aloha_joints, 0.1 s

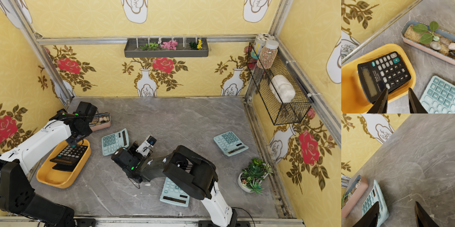R joints 63 117 67 7 50 80, 330 58 88, 90 6 -43, -25 -73 -63, 51. L joints -13 88 70 -57 -38 -56, 329 332 175, 35 55 -76, 77 -63 -10, 30. Camera -149 -120 859, 67 3 -75, 2 -100 -3
[-0.233, 1.529, 1.219, -0.995, -0.655, -0.975, 0.32, 1.099, 2.034, 1.162, 0.114, 0.880, 1.401, 0.55]

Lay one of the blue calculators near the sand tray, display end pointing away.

[-0.125, 1.443, 1.184, -0.871, -0.542, -0.939, 0.33, 1.150, 2.161, 1.368, -0.073, 0.963, 1.585, 0.50]
